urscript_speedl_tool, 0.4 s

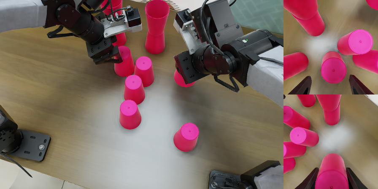R 108 577 336, -23 87 44, 89 0 45, 50. L -74 608 397, 44 89 10, 24 -1 -97, 64. Camera 705, -1 92 40, 100 1 0

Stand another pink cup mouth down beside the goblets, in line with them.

speedl(in_tool([0.039, 0.094, 0.069, -0.14, 0.01, 0.24]), a=5) # right
rq_move(122) # right
speedl(in_tool([-0.001, 0.000, 0.003, 0.00, 0.00, 0.00]), a=5) # left
rq_move(79) # left
